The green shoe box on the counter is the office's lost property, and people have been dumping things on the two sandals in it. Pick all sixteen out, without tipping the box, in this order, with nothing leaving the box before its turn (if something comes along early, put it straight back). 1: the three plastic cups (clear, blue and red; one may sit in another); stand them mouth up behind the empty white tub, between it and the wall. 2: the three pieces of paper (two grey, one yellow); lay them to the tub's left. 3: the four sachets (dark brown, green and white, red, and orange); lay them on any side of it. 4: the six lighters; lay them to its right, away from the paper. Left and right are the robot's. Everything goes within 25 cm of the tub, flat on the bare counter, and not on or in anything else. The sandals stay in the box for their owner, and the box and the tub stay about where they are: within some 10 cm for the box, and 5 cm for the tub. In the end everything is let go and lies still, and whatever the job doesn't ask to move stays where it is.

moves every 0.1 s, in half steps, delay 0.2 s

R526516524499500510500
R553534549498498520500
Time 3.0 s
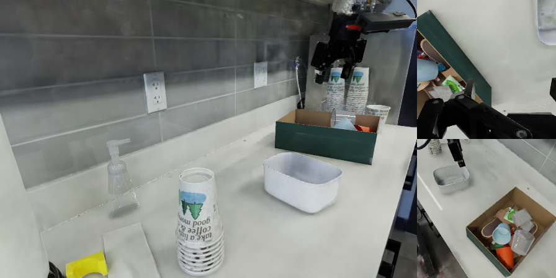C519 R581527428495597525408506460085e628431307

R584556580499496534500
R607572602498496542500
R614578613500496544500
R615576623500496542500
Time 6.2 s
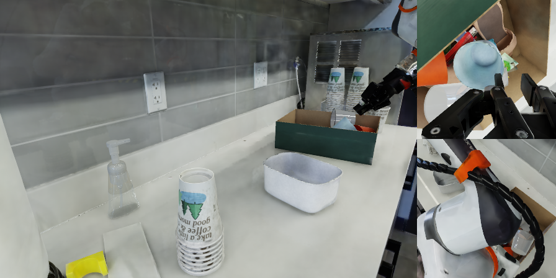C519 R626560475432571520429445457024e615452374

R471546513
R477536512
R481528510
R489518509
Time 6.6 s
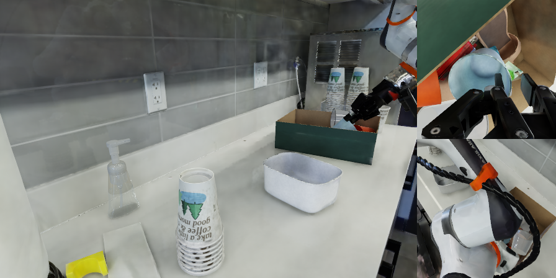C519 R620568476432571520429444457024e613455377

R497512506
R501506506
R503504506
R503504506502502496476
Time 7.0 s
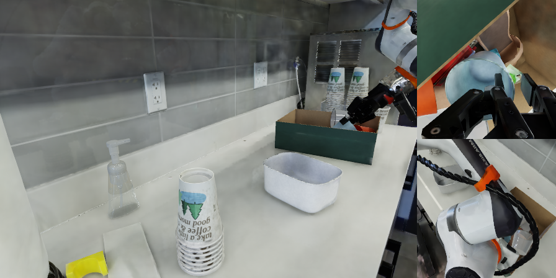C519 R618570477432571520429444457024e612456378

R503504506502502496476
R502502504502502496479
R500502502502502498488
hold
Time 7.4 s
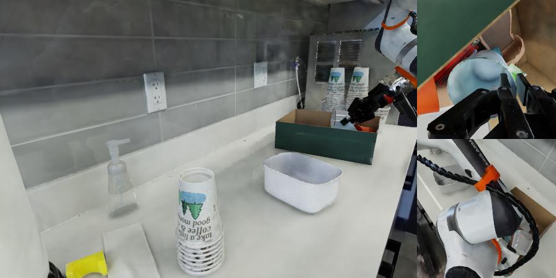C519 R619570477433571521428445457004e612456378

hold
hold
R500502496
R500502496
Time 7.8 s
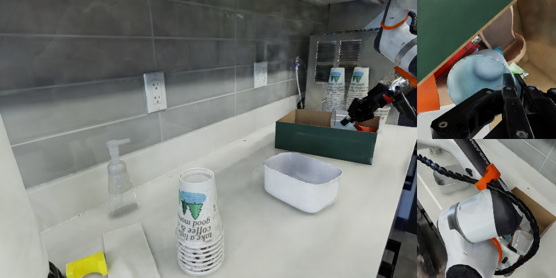C519 R619570478433572521428446457004e612456378

R500502496
R500502496
R500482496
R500462496
R502430496
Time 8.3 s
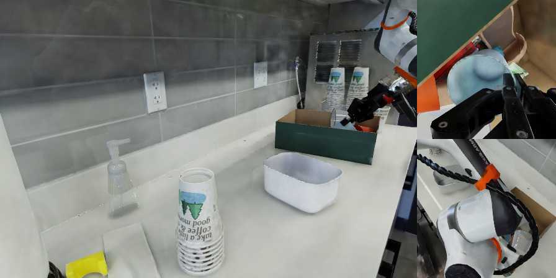C519 R619571478434572522428446457004e612456378

R502400496
R501372492
R499356488
R498370484494498503497
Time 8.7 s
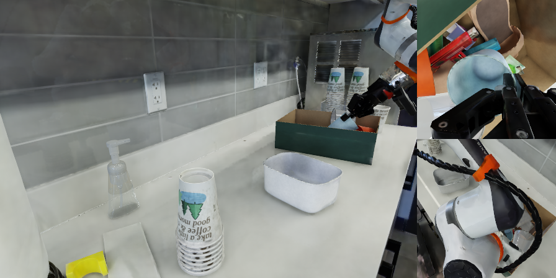C519 R619560479435572523427448456004e612452373

R496390480494498505497
R496428478492498505497
R498458476490498503497
R498478476490498503497
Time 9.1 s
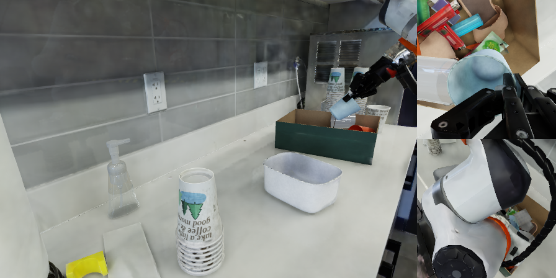C519 R619547480435572525426449455004e613447368

R498486478490496503497
R498486480490496503497
R500482482492496503497
R501482488494498503497
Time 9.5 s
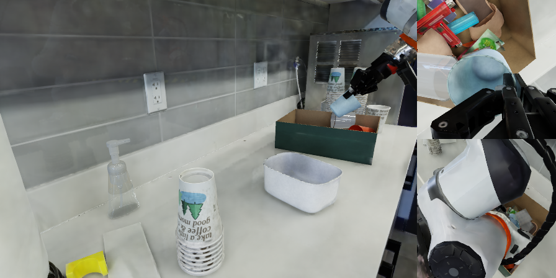C519 R618546478435572523427448456004e614446367

R501482494
R502488498
R502494502
hold
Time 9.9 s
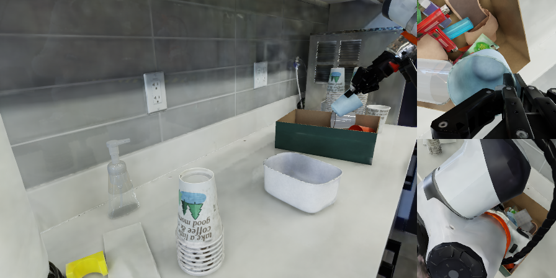C519 R618544477434572521428446457004e614445366

R502504504
R502504504
R500504504
R500504504
R500504502
R500506502
R500506502
R500506502
R500504502
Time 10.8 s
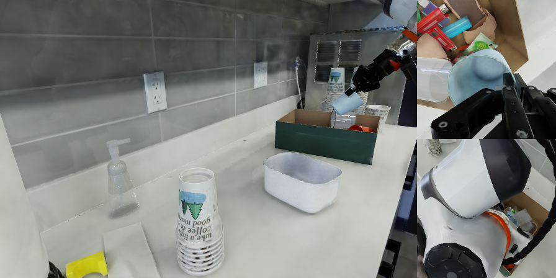C519 R619543477434572521428446457004e614445366

R500502502
hold
hold
hold
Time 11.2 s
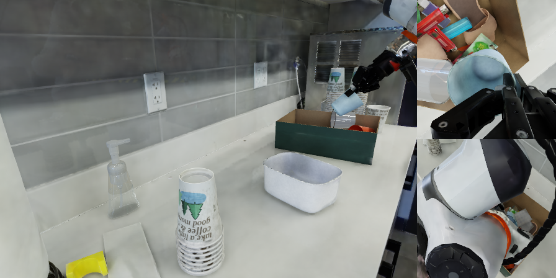C519 R619544477434572521428446457004e614445365

hold
R464500481497502492497
R426500463492506485497
R379498438489510473497
R341490415489514469497
R323484397489516467497
R322480383491516469497
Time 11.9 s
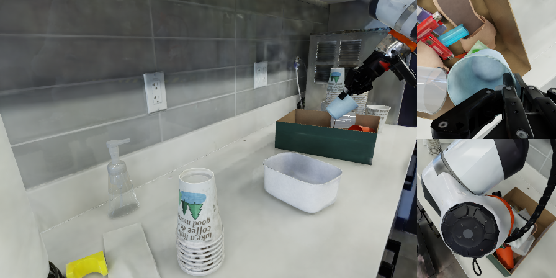C519 R607546474444581517420453461004e611441359

R331482378491516471497
R339486377491516471497
R346496381491518473497
R348504386491518473497
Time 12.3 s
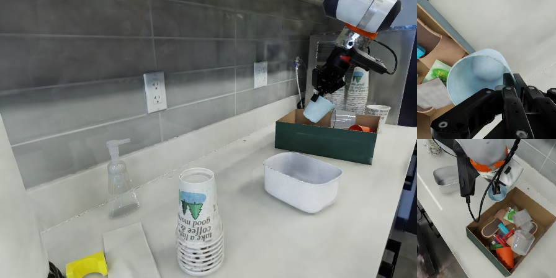C519 R579545460463592514410468469004e608435345

R349518392491516473497
R349526398491516473497
R350534404491516473497
R350540408491514473497
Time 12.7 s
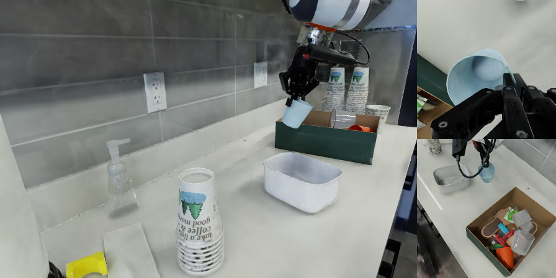C519 R551546443481598510404483478004e606433338

R351546412489514471497
R349548418489514469497
R354562426487514467497
R357574432487516465497
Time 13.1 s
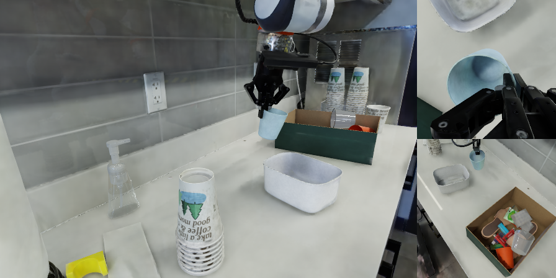C519 R530551429493600506402494483004e597435339

R397606458489514469497
R436632482493510473497
R474630501496508480497
R493614509497506486497
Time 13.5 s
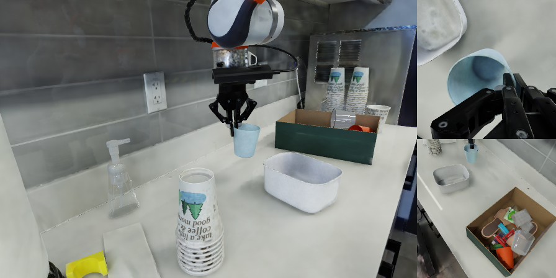C519 R512566419509600499401509489004e581443343

R495580509499504494497
R491552507
R488526501
R488510497
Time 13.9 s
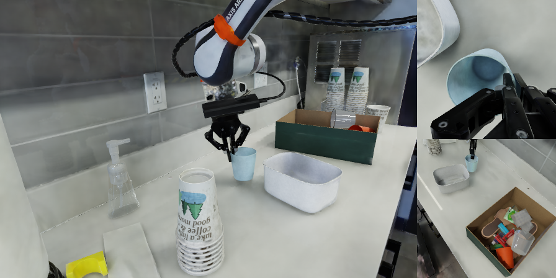C519 R513579420515599498402515490004e573450347

R489502495
R489500495
R493500493
R495502494
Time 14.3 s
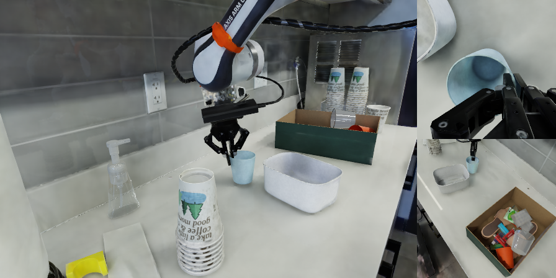C519 R512580421514599498401514490004e571451348

R499502494
R502502496
R504502496
R504500496
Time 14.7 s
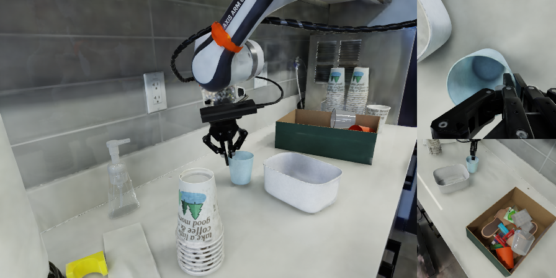C519 R511580420513599498401513491004e571451348

R504500498
hold
hold
hold
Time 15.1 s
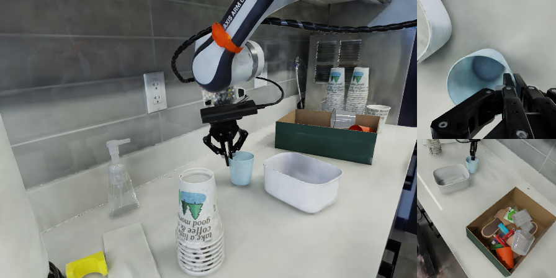C519 R511581420513599498401513491004e571451348

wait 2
R502498498500500500521
R502498498500500500521
R502498498500500500518
R502498498500500500509
R500496498
